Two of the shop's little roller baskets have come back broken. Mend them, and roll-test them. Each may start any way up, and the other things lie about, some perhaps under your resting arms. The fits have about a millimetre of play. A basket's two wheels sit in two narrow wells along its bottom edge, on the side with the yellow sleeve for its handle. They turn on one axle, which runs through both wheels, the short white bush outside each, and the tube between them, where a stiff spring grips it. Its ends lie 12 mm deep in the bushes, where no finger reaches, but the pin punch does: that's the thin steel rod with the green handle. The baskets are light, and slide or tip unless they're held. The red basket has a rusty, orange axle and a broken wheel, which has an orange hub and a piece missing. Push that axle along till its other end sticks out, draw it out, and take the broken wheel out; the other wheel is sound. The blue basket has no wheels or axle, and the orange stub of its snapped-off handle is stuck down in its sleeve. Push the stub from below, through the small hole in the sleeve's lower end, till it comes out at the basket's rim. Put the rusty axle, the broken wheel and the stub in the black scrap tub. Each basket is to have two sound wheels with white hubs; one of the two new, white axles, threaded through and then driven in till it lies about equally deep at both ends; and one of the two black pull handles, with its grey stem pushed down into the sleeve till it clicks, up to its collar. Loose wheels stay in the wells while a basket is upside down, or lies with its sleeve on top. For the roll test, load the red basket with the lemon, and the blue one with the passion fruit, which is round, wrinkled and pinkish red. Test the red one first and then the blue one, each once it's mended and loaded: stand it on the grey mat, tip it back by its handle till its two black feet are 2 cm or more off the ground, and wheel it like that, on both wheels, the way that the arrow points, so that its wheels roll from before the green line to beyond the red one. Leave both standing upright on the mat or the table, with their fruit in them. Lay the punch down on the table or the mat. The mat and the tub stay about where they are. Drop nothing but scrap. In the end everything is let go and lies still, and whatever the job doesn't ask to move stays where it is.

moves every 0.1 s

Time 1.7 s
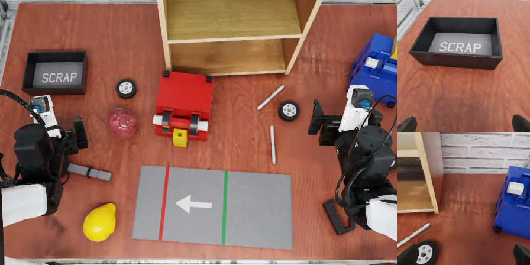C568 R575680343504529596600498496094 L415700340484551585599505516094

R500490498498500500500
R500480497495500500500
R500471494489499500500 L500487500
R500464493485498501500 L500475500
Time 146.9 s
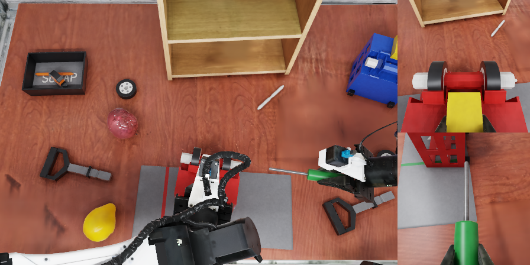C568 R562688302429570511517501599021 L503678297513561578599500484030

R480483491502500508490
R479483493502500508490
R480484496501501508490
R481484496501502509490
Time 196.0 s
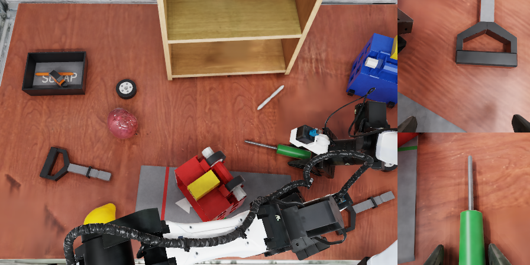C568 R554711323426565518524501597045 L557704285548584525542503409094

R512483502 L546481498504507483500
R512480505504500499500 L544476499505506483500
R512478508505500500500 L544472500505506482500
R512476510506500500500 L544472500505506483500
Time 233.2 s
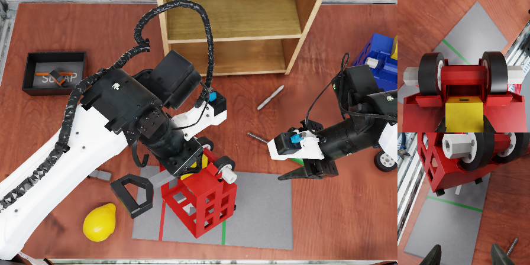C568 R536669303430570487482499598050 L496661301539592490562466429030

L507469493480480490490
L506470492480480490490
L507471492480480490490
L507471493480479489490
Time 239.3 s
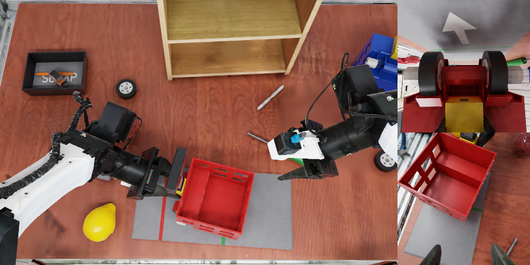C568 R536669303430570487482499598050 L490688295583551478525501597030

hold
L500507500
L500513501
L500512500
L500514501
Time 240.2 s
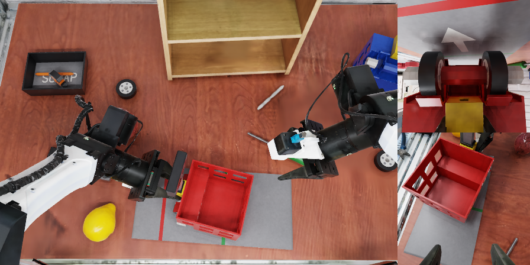C568 R536669303430570487482499598050 L490691295583551478526499597030

L500516501
L499518500
L499519500498500502490
L499516500498500502490
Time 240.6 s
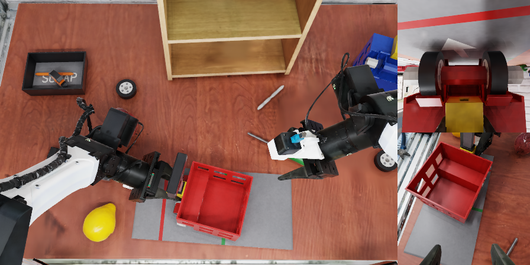C568 R536669303430570487482499598050 L490694295583551478526499597030

L500512501
L500509501
L499509500498499502490
L499509500498499502490
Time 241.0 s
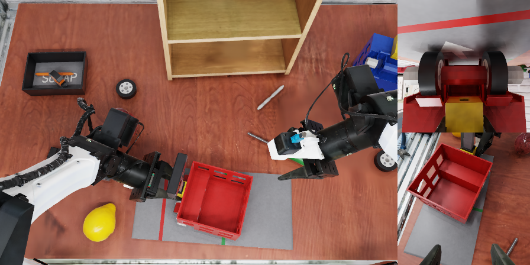C568 R536669303430570487482499598050 L490694296583551478526499597030

L499509500497499502490
L499508500497499502490
L499507500498499502490
L498506500498499503490
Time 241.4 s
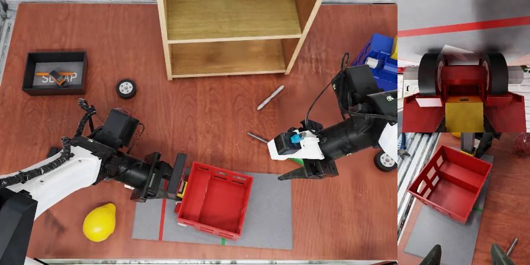C568 R536669303430570487482499598050 L491695296584550478526499597030

L498505500498499503490
L498505500499499503490
L498505499499499503490
L498505500499499503490
L498505500499499503490
L498505500499499503490
L498505500499499503490
L498505500499499503490
L498505500499499503490
L498504500499500503490
L499502500500500501490
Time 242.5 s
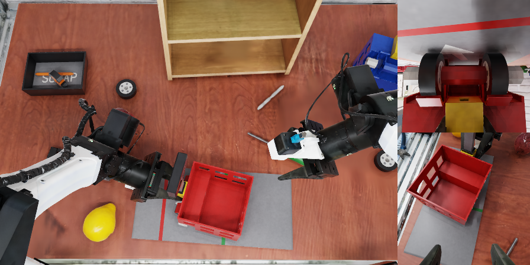C568 R536669303430570487482499598050 L491695296584550478526500597030

L500500500500500500490
L500501499500500500524
L500501499500500500524
L499500499500500500521
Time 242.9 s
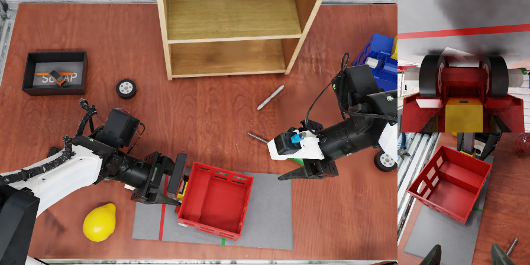C568 R536669303430570487482499598050 L491696296583550477525502597052

hold
L500497499
L501497499503501498500
L492492501503501498500
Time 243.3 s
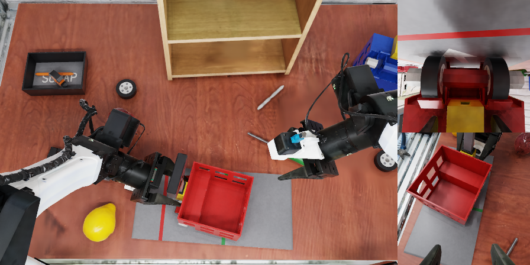C568 R536669303430570487482499598050 L490696295583551477525503597052

L482487504502501498500
L471475511505504501500
L466463517508508503500
L469460517511514507500
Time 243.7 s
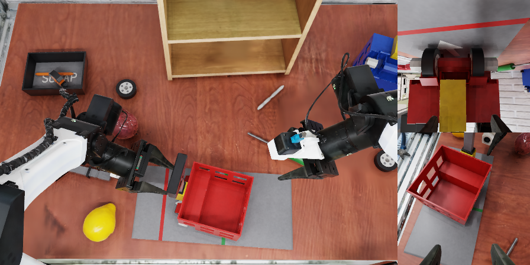C568 R536669303430570487482499598050 L482689303582553480526497597052

L471466509511518512500
L472479497509521515540
L471486492508521517540
L470490489509521518522
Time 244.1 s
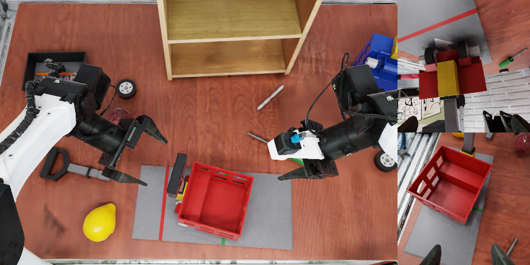C568 R536669303430570487482499598050 L476680307571566476543487589092

L469492490510521518500
L469495490511521518500
L469497489512520518500
L469500487513520518500
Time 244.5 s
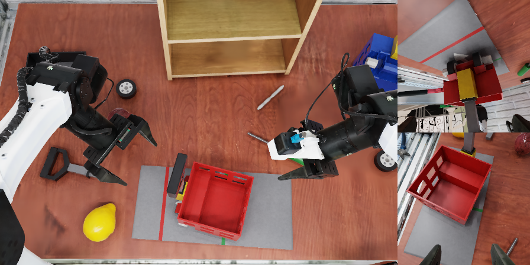C568 R536669303430570487482499598050 L468679306554579472561486578094

L470499486514520518500
L470499484516521517500
L470502481516521517500
L471508476515521517500
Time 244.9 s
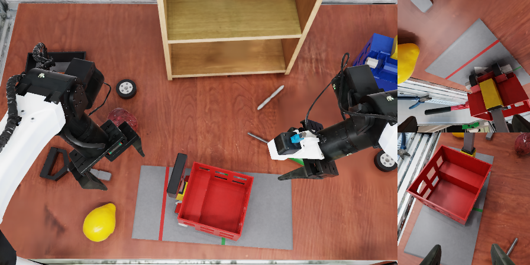C568 R536669303430570487482499598050 L461679302539589476573486566094

L471512476516521518500
L472516477517521517500
L472518478518521517500
L474519480517519515500
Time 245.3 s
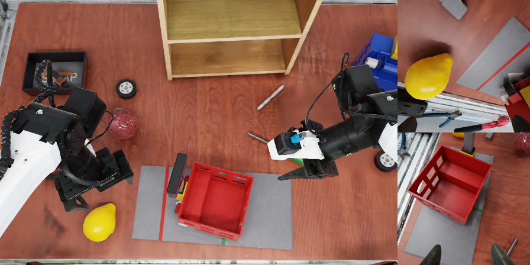C568 R536669303430570487482499598050 L452685290518597482588492547094

L478518483516516513500
L483516488514513511500
L487513493512511509500
L490508499509508507500
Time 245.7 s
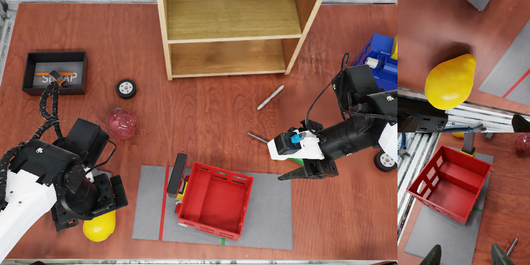C568 R536669303430570487482499598050 L448690283508599489593496536094

L492506501508507506500
L493506500507506505500
L493506498506506505500
L493505498506505504500
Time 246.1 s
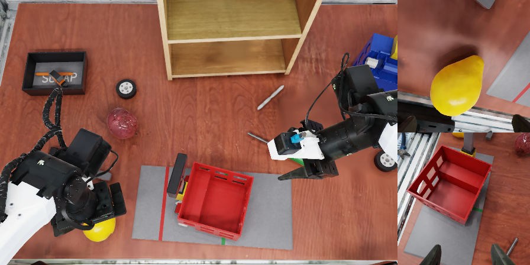C568 R536669303430570487482499598050 L446693281504600493595498532094

L494504499506505504500
L494504498506505504500
L495504498506505504500
L495502500505504504500
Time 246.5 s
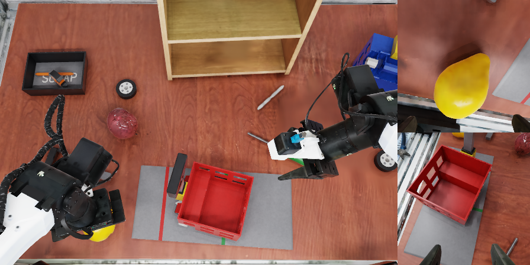C568 R536669303430570487482499598050 L445694279502600495596499529094

L496501503504503503500
L497499505504502503500
L497499505503502502500
L497499504503502502500
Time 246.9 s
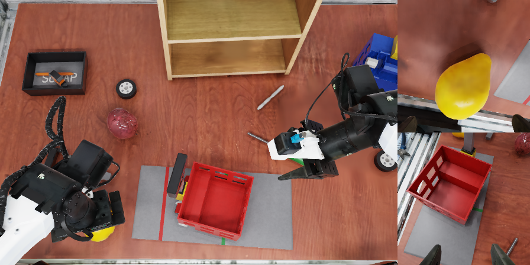C568 R536669303430570487482499598050 L445694279501600496596500528094

L497499504503502502500
L498499504503501502500
L499499502
L500500501
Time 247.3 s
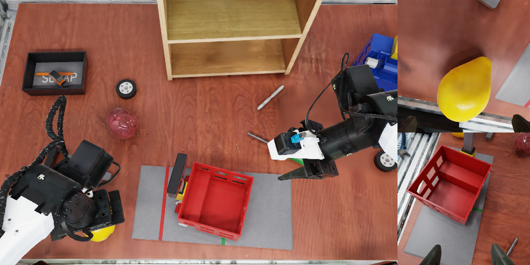C568 R536669303430570487482499598050 L445694280500600498596501527094

hold
hold
hold
hold
L500505496
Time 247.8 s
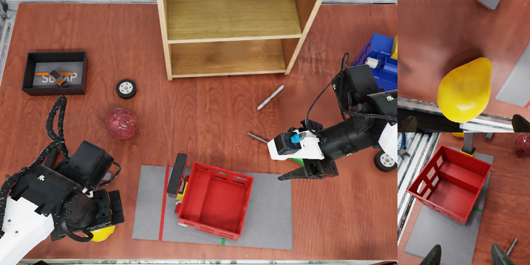C568 R536669303430570487482499598050 L445694280499600499596501527094

L500510493
L500514494
L500514498
L501514502
